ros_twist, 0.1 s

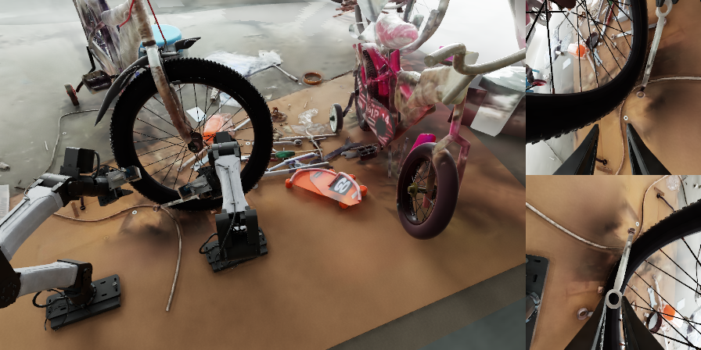R 135 -170 150, 32 45 -83, 88 18 44, 22. L 214 37 188, 41 -59 -69, -87 -2 -50, 37. Camera -598 -82 989, 64 -26 -73, -37 -93 0

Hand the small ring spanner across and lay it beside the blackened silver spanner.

right_twist: {linear: {x: 0.038, y: 0.078, z: -0.064}, angular: {x: 0.82, y: -0.36, z: 0.26}}
right_gripper: {position: 0.000}
left_twist: {linear: {x: -0.050, y: -0.062, z: -0.054}, angular: {x: 0.20, y: -0.08, z: -0.46}}
left_gripper: {position: 0.038}
